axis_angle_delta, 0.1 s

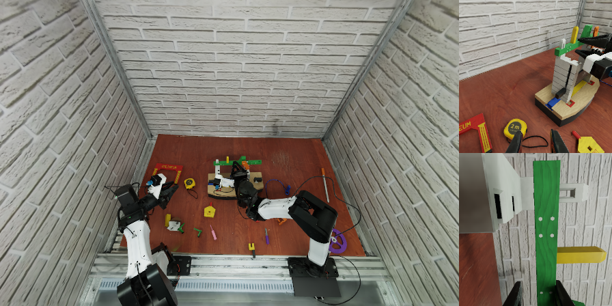R 383 22 197, 98 21 -1, 0 1 100, 31. L 267 287 209, 75 -63 -22, -64 -77 0, 26. Camera -107 56 915, 62 -1 -79, 1 -100 2

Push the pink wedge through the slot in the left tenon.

right position: 0.0 0.1 0.5; rotation: 0.67 -0.50 0.54 1.0; gripper: 3.1
left position: 0.0 0.0 0.0; gripper: 2.6
